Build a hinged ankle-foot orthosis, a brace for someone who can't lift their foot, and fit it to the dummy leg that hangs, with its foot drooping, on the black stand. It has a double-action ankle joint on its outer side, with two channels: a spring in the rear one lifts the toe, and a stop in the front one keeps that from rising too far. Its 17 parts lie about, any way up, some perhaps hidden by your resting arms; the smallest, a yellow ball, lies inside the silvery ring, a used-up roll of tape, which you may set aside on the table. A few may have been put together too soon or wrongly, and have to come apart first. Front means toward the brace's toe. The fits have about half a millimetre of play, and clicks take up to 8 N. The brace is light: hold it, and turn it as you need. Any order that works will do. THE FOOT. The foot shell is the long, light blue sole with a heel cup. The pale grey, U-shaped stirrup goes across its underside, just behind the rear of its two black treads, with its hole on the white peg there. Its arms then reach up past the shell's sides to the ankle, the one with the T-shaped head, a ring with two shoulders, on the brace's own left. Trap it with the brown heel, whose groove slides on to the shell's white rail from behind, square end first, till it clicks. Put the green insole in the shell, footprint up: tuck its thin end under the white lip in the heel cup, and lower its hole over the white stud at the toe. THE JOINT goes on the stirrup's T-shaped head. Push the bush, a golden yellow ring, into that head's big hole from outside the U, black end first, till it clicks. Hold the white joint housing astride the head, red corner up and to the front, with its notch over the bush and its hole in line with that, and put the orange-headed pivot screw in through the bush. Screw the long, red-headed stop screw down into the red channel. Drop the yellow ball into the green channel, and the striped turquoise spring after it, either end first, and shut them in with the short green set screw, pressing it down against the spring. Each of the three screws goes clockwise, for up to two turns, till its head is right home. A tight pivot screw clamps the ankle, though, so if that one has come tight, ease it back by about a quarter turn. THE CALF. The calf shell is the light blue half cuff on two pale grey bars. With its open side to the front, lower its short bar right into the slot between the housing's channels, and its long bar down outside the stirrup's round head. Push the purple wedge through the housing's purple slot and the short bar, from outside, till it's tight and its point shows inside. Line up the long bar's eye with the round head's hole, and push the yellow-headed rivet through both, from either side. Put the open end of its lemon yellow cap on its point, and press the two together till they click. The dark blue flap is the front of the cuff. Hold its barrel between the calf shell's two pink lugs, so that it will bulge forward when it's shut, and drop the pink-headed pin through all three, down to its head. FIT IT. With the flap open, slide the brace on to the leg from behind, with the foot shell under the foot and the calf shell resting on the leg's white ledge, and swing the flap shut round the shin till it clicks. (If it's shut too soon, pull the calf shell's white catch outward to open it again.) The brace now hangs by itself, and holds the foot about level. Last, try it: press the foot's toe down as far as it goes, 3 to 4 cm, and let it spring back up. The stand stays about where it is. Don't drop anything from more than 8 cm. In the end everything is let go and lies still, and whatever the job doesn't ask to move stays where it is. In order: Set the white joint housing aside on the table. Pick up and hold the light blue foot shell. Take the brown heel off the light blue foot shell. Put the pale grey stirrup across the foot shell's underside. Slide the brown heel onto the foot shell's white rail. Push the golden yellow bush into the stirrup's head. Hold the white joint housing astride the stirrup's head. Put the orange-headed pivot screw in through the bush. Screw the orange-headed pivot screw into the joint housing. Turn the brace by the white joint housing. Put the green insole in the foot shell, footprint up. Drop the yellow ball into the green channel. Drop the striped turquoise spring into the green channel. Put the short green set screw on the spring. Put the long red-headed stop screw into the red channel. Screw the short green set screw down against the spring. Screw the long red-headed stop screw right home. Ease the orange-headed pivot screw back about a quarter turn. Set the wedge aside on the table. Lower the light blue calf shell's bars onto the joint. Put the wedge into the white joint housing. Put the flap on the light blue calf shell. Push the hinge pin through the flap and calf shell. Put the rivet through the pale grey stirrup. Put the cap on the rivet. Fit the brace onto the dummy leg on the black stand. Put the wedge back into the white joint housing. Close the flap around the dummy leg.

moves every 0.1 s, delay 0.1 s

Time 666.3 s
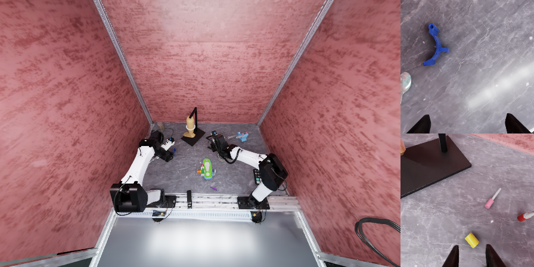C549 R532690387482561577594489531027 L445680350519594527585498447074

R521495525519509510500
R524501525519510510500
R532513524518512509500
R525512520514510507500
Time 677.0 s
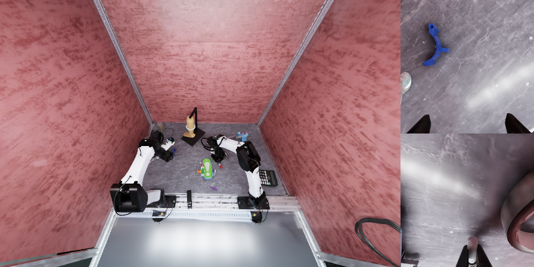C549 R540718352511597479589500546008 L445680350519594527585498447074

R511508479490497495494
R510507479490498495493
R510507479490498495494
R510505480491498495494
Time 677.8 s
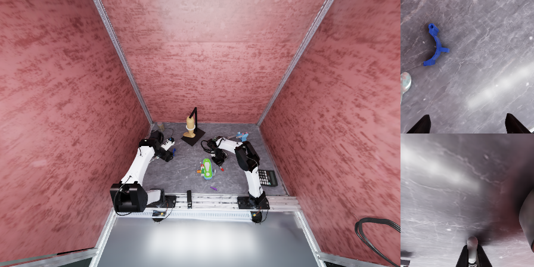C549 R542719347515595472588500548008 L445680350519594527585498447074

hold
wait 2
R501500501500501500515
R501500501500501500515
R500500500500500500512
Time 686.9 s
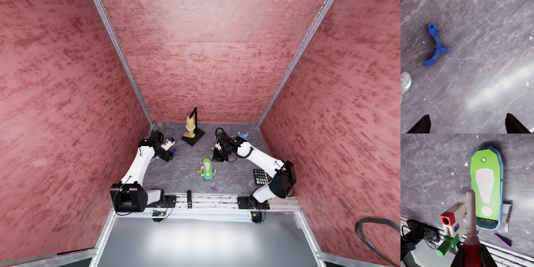C549 R522679340452588499587547486015 L445680350519594527585498447074

R486481484471516506490
R485485485471515506490
R485487487472515506490
R483486490472515506490
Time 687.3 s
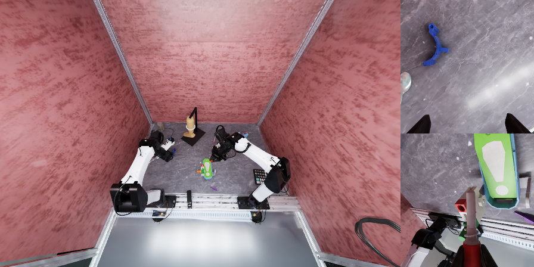C549 R517676337447583485581544461015 L445680350519594527585498447074

R483485491472515506490
R483484493472515505490
R484483493472514505490
R484483493472514504490
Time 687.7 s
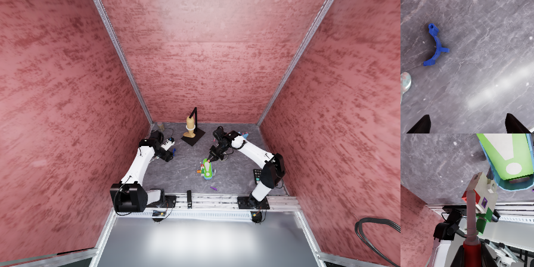C549 R512676337441576474572536441015 L445680350519594527585498447074

R484482493471514504490
R485482494470513504490
R485481495470513504490
R486482495469513503490
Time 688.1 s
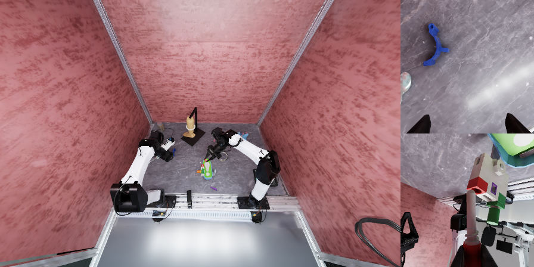C549 R508674336435567465562521425015 L445680350519594527585498447074

R486482495469512503490
R489488495476509503490
R493492496482506502490
R496495496488504502490
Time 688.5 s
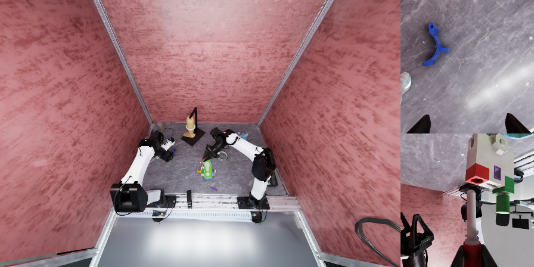C549 R504673336430559459554506416015 L445680350519594527585498447074

R498499496490503502490
R499503495491502502490
R499505495491502501490
R499503496492501501490
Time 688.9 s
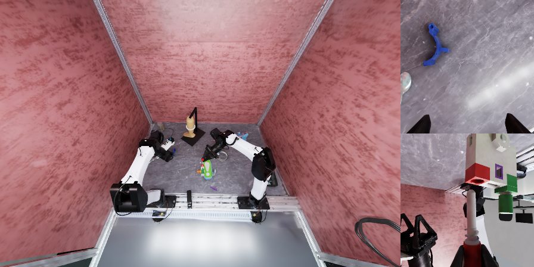C549 R504675336429557458553503415016 L445680350519594527585498447074

R499500496493501501490
R499498495494501501490
R500497495494501501490
R500495494494500501490
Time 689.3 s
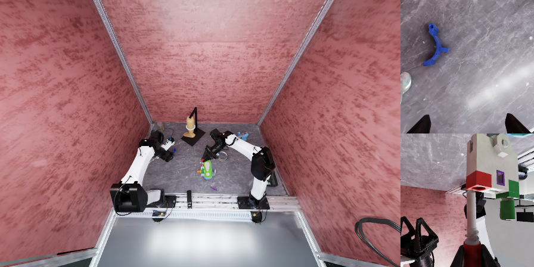C549 R503676337429556458552502415016 L445680350519594527585498447074

R500494494494500501490
R501494494494500501490
R501495495494500501490
R501496496496500500490
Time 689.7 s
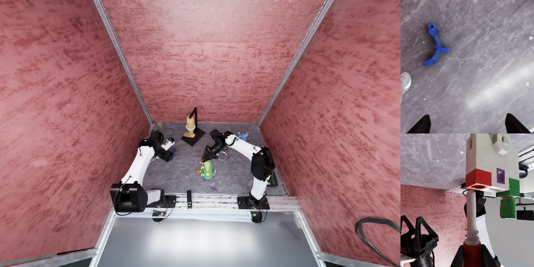C549 R503675336428554457552501415016 L445680350519594527585498447074

R500498498
hold
hold
hold
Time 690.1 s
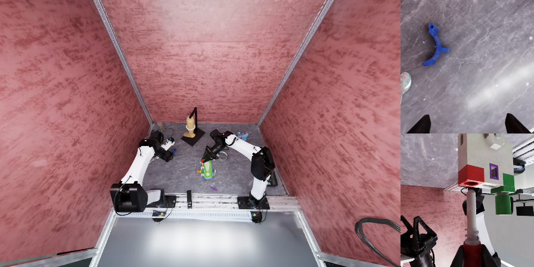C549 R504675335428553455552498415016 L445680350519594527585498447074

R499498501
R499498501
R499498501
hold
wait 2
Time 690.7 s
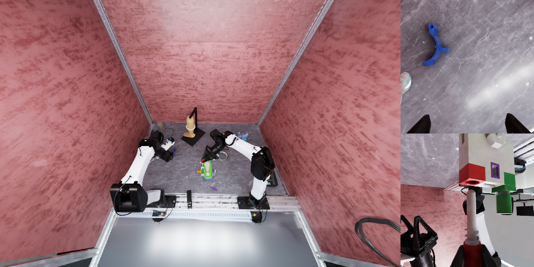C549 R503675335428553455552499415016 L445680350519594527585498447074

hold
R501502500497500504490
R501504500495500508490
R502507500494500509490
R503511500494500508490
R500511497496499506490
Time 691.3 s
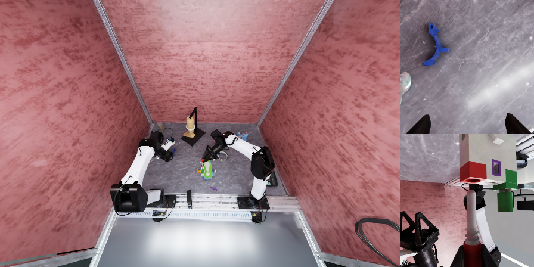C549 R504675336425547454551498414016 L445680350519594527585498447074

R498510495498498504490
R499509496499499503490
R502510498
R502512497
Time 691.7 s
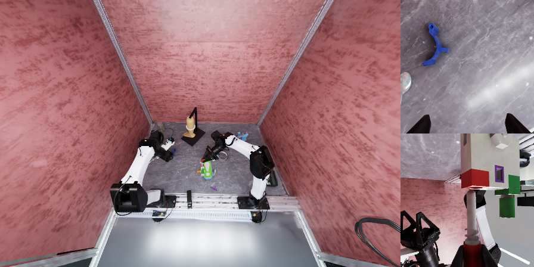C549 R503677336424545453551498414016 L445680350519594527585498447074

R500512495
R500511495
R500509496
R500507497
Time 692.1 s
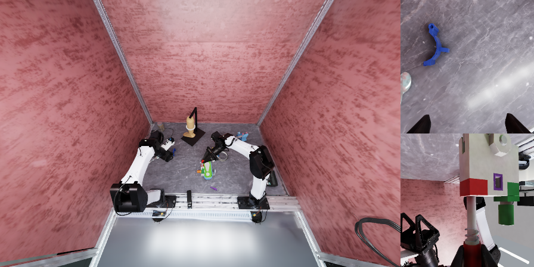C549 R503678336423544453551499414016 L445680350519594527585498447074

R500506497
R500506497
R500506497
R500505497
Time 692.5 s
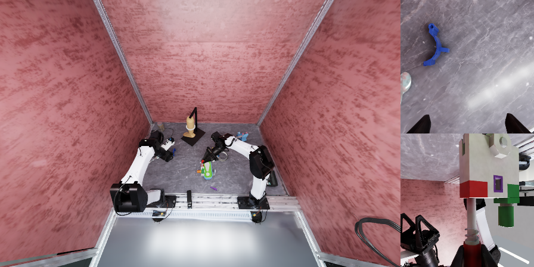C549 R503679335423544453551498414016 L445680350519594527585498447074

R500503498
R500501498
hold
R500503499
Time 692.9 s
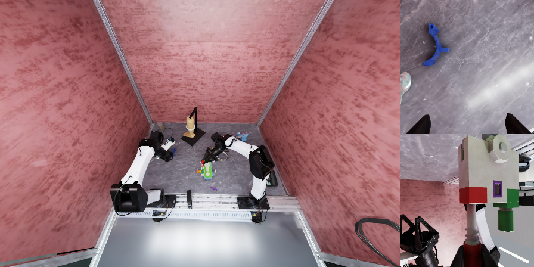C549 R504680335423543453551499414016 L445680350519594527585498447074

R500506499
R500508499
R500509499
R500509499
R500510499
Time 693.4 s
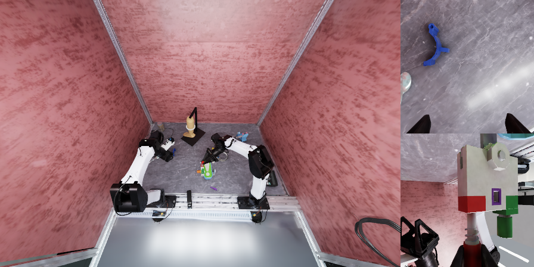C549 R504682335423543453551499414016 L445680350519594527585498447074

R500511499
R500510500
R499506500
R500504500
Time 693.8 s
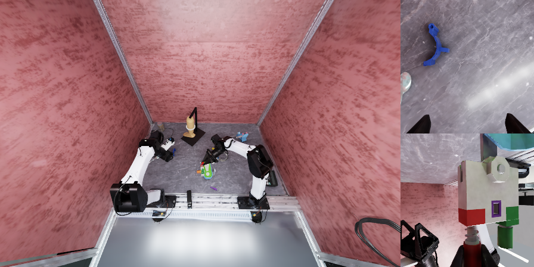C549 R504685335423543453551499414016 L445680350519594527585498447074

R500502499
R500502499
R500502499
R500502499
R500502499
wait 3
R500501499500499499514
R500501500500499499512
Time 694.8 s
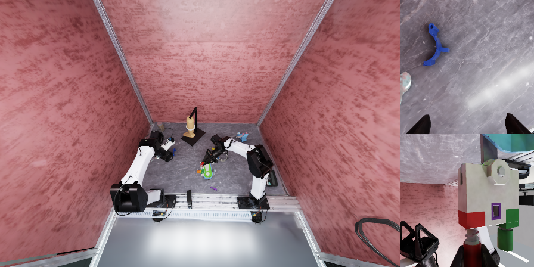C549 R504685335423543453551499414016 L445680350519594527585498447074

R500501500500499499510
hold
R500496502
R500496502
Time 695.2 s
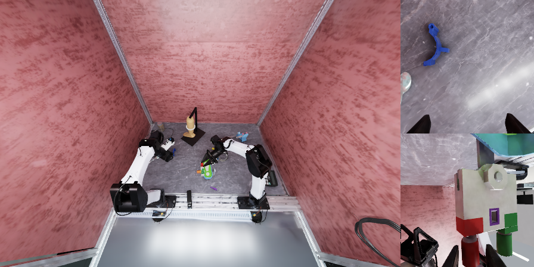C549 R503686334424543452552497415027 L445680350519594527585498447074

R500496503
R500498502
R512494509503500501500
R523491516504501502500
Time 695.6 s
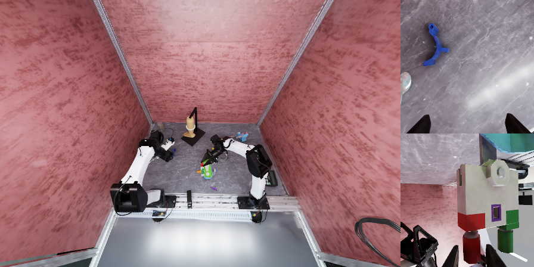C549 R503685334424543452553499415027 L445680350519594527585498447074

R526494517509499506512
R524503513514496509512
R518510504517493511506
R514512501520492513500
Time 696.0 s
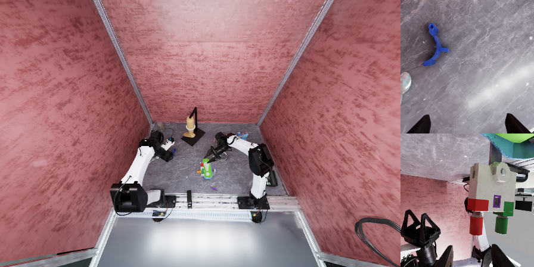C549 R510682341421543456553514417038 L445680350519594527585498447074

R514514499521492514500
R515514501522493515500
R514510503524493516500
R513507503525493517500
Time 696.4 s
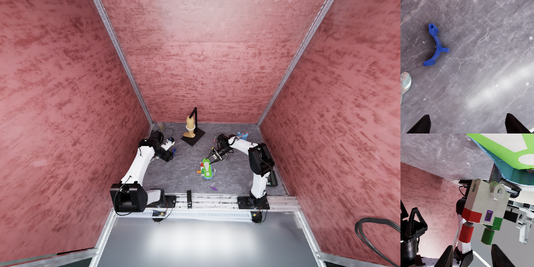C549 R514688340420542458557536426038 L445680350519594527585498447074

R512504502526493517500
R512503501526493517500
R511500501527493518500
R511499501528494518500
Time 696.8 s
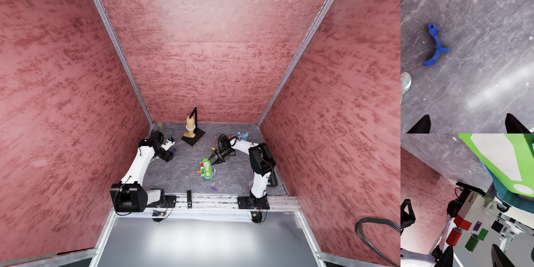C549 R518691341418542462557557441038 L445680350519594527585498447074

R511499501528494518500
R511499501528494518500
R511499501528494518500
R511499500528494517500
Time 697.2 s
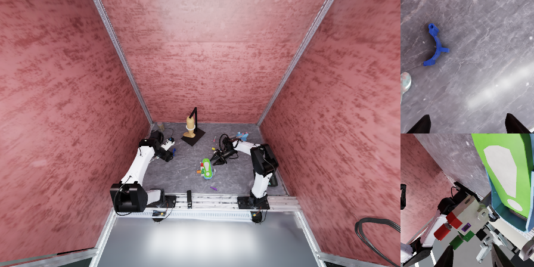C549 R521694341415540466551576461038 L445680350519594527585498447074

R511499499529494517500
R511498500530494517500
R511498499530494517500
R511498499530494516500
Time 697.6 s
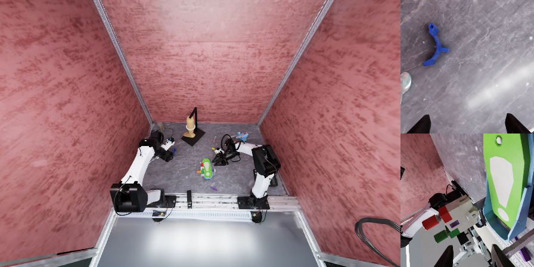C549 R525696341412538471543589485038 L445680350519594527585498447074

R510499498530494516500 L512495501496494498460
R510499498530494515500 L523490502492487495460
R510499497530494515500 L531486503489481494478
R510498497530495515500 L532484502488476494500
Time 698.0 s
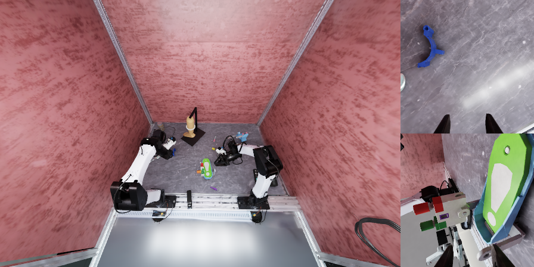C549 R528698341410536474534593511038 L451677352521595524587492452034

R510498497530495514500 L530486497486472496500
R510498497530495514500 L530487494485470497500
R510498497530495514500 L529488492484469498500
R510499496531495514500 L528488490484468499500
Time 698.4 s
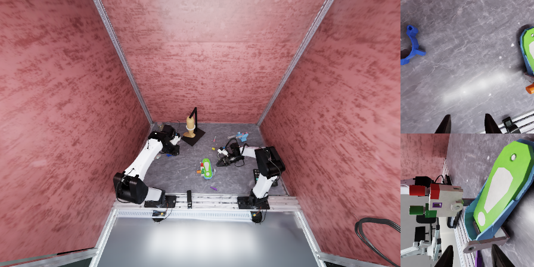C549 R531700340408534479524590537038 L463672352521596517595483474034

R510499495531495513500 L528489488485468500500
R510498495531495512500 L528489486485468501500
R509498495531495512500 L528493484486468503500
R509498494531496512500 L528496484486467504500
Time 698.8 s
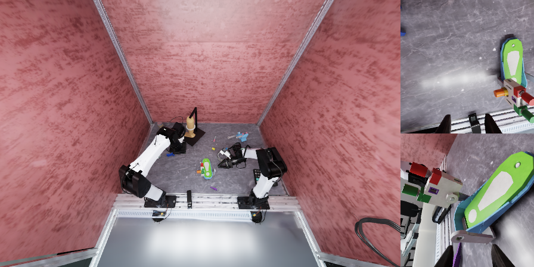C549 R534702339407532483515577562038 L475668349520597510598480501034

R509499493530496512500 L528503482487467505500
R509498493530496511500 L527508482488466506500
R509498494531496511500 L527512481489466507500
R508498493531496510500 L527512480490466507500
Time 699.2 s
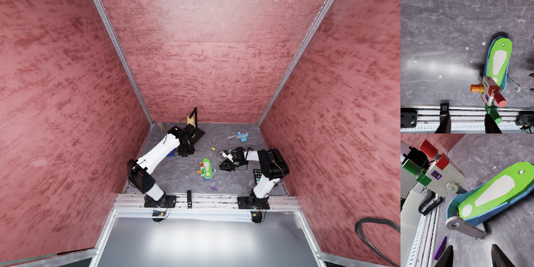C549 R537703337406530487507558581038 L487670343515599504595484528034

R508498492531496510500 L527512479492466508500
R508498492530496510500 L526512478493466509500
R507498493528497509500 L523511478495468509500
R506497493525497508500 L518511480496470509500
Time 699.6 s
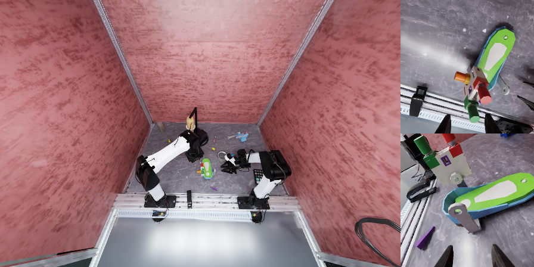C549 R539705335405528491501534594038 L498674335510600500584492553034

R505496493522498507500 L512509483497474509500
R504495495516499506500 L505506490498480507500
R503496494513499506500 L502505492499483507500
R503496494510499506500 L501504492499486507500
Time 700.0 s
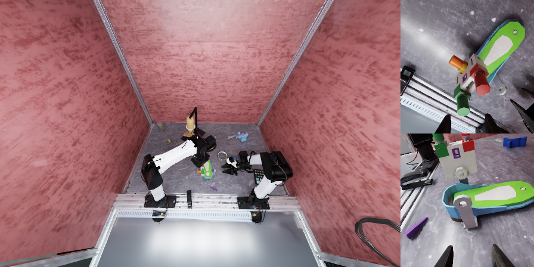C549 R540705335404527493497516599038 L503676330506600499572496569034

R503496494509500506500 L502505491499488507500
R503496493507500505500 L501505491499490507500
R502497492506500505500 L498505492499491507500
R502496494506500505500 L498504493499492507500
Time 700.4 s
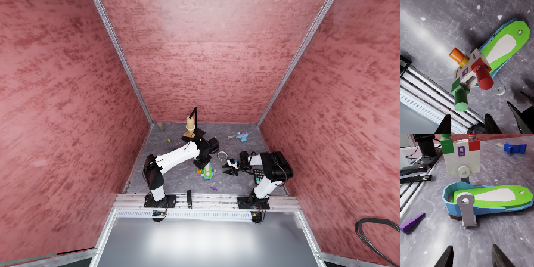C549 R541705334404527494496507600038 L506677328504600499566498575034

R502496494505500505500 L499504493499492507500
R502495494505501505500 L498504493499493507500
R502496494502501504500 L495504494499494506500
R502495494501501504500 L493503496499496506500
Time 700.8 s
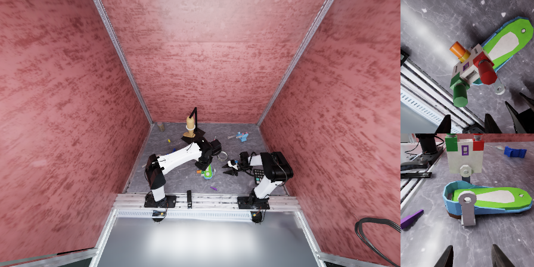C549 R541706333404526495495501600038 L508677326503600499562499579034

R501495496500501504500 L492502497499497506500
R501495495499501504500 L492502498499498506500
R501495495498501504500 L492502498499499506500
R501495495498501503500 L492502498499499506500
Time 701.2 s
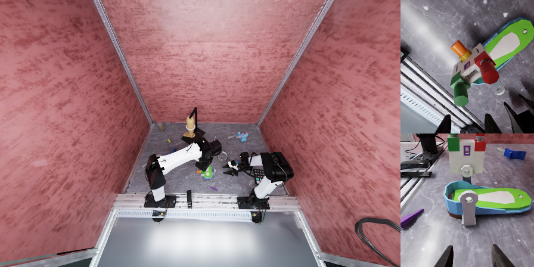C549 R542705333403525495495499600038 L507677326503600499560499580034

R500497496 L492502497499500505500
R500498497 L494501498499500504500
L496500498
hold
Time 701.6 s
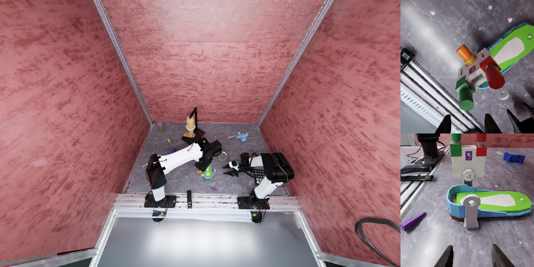C549 R542704332403523495495499600038 L506678326498600498560502580034

hold
hold
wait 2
R487504500500499500500
R475506500501498500500
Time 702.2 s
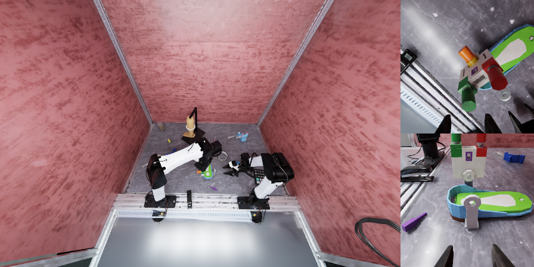C549 R542704332403523496496501600038 L505678325498600498560503580034

R475505501502497500500
R475501509505499500500
R478500516507501500500
R478503512506501500500
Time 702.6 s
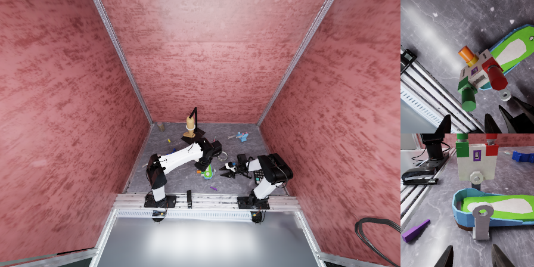C549 R534706329403521491491503600038 L505678325498600498560503580034

R479505512505501499500
R484505513505502498500
R487504513505502498500
R488504511505503498500
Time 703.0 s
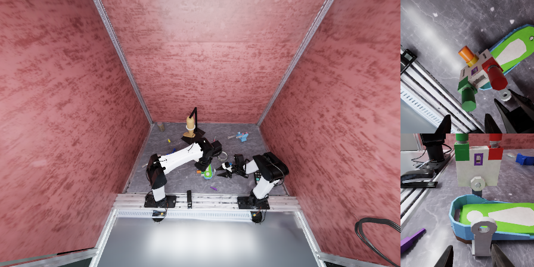C549 R529706330403520489490502599038 L505678325498600498560503580034

R488505509505503498500
R488505508505503498500
R488505508505503498500
R490504509505503498500
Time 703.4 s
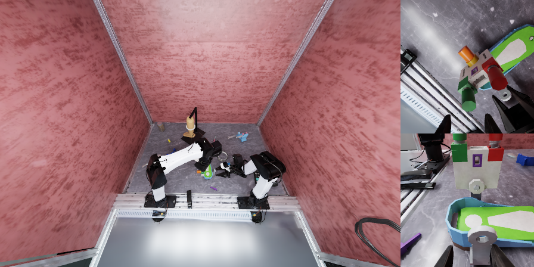C549 R527707330403521489489503599038 L505678325498600498560503580034

R492504509505503498500
R495503509505503498500
R496503508505503498500
R496503507505502498500
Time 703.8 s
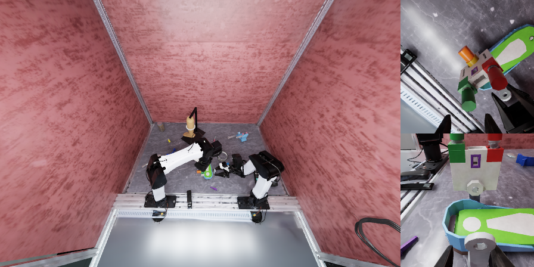C549 R526707330403521489490503599038 L505678325498600498560503580034

R496503507505502499500
R497503506504502499500
R498502505503502499500
R499500504
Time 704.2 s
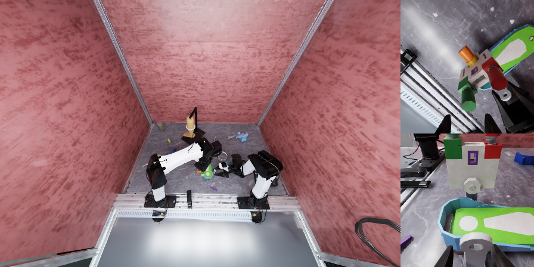C549 R525708332403523492491500600038 L505678325498600498560503580034

R499499502
hold
R500499500500499501463
R500499500500499501463
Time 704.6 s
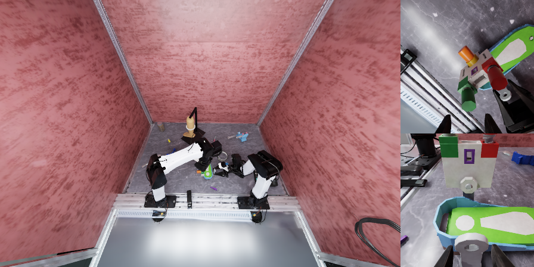C549 R525709332403523493492499600018 L505678325498600498560503580034

R500499500500499501483
R500499500500500501484
R500499500500500501484
hold
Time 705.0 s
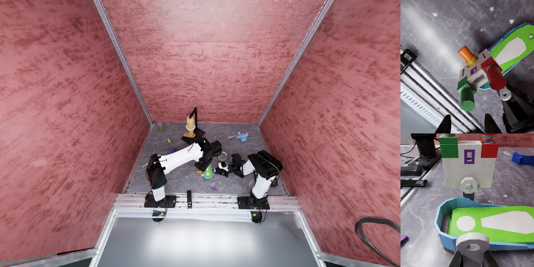C549 R525709332403523493492499600018 L505678325498600498560503580034

hold
hold
hold
L500508500501500499500
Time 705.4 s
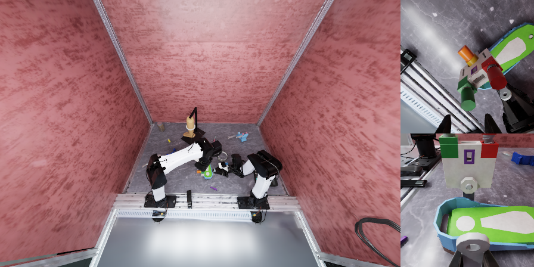C549 R525709332403523493492499600018 L505678325498600498560503580034

L499513500
L498517499501500498500
L498513499502500497500
L500508500502500497500
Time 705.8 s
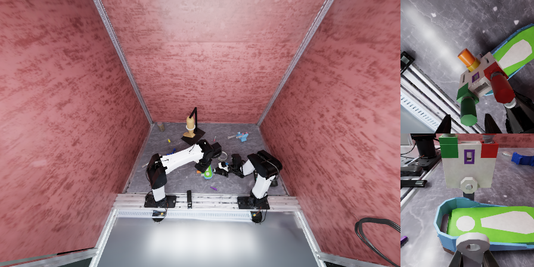C549 R525709332403523493492499600018 L505684325496600497560504580034

L500503501503500496500
L500502500502500496500
L498503499502500497500
hold
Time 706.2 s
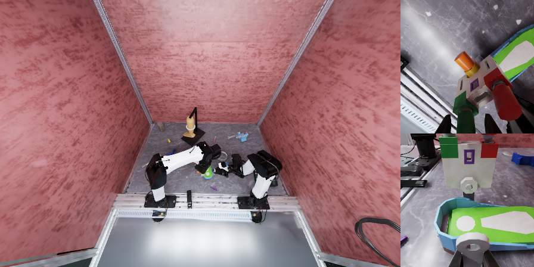C549 R525709332403523493492499600018 L505687325498600498560503580034

L498496499
L498494499501500498466
L497494498501500498466
L498495500501500498485
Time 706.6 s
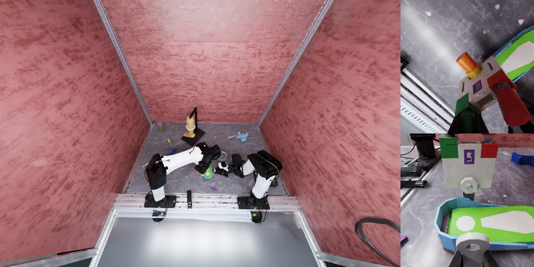C549 R525709332403523493493500600018 L505687325499600499560502580015

L499497500501500499486
L499500500500500500486
hold
hold
